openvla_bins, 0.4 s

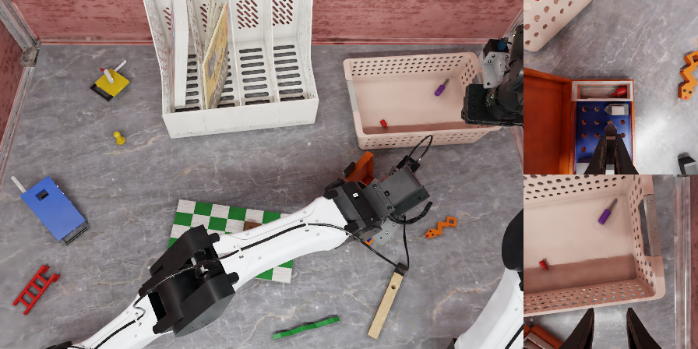R 409 -116 844, 3 7 100, 100 7 -4, 32. L 220 69 842, 35 2 93, 73 61 -29, 8. Camera 847, -1 -42 -91

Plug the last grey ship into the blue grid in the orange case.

129 129 128 127 129 129 82 128 129 131 128 128 128 0
